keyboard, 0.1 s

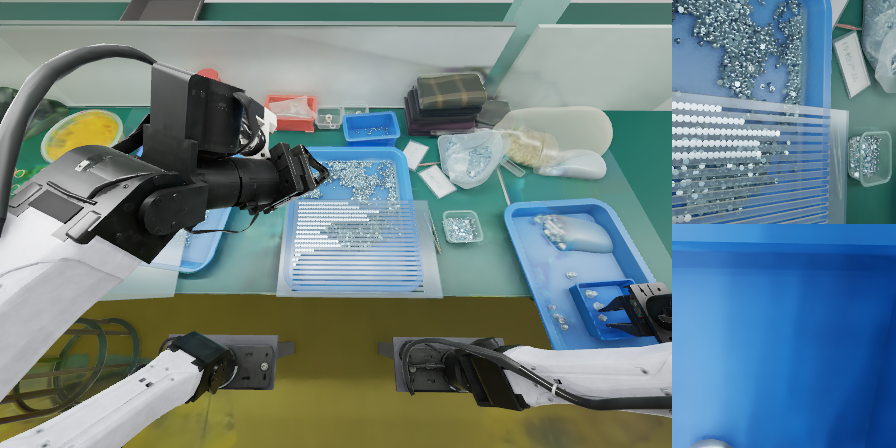R 547 532 36, -1 100 -2, 9 -2 -100, 21. L -47 334 226, 55 68 48, 77 -64 3, 62. Camera 559, 0 91 41, 100 0 0

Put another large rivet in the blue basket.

R> d2 r12 w1 i1 l2
